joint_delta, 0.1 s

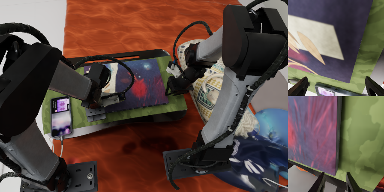R joints -9 121 54 -29 -19 -16, 287 -200 44, -4 35 -94, 10 -93 -35, 36. L joints -25 107 35 -7 -10 59, 264 117 54, 25 7 -97, -96 -10 -25, 93. Camera -23 7 706, 42 -12 -90, -14 -99 7

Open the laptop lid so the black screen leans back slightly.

R499500501496496497500 L499498500497516500499
